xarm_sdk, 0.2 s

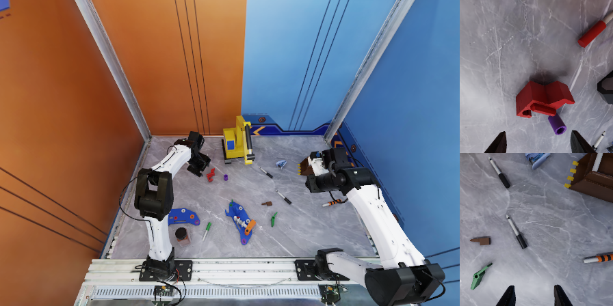R 267 -273 218, 46 6 -88, 14 -99 0, 33. L 423 184 94, 21 -23 -95, 81 -50 30, 56. Camera -128 55 874, 65 0 -76, 0 -100 0
right.set_servo_cartesian([266.9, -273.3, 217.9, 179.9, -27.9, 8.1])
right.set_gripper_position(297)
left.set_servo_cartesian([423.3, 184.0, 93.9, 162.5, 4.5, 57.0])
left.set_gripper_position(497)

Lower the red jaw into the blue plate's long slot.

right.set_gripper_position(303)
left.set_servo_cartesian([421.8, 177.1, 81.2, 173.2, -10.0, 39.5])
left.set_gripper_position(541)
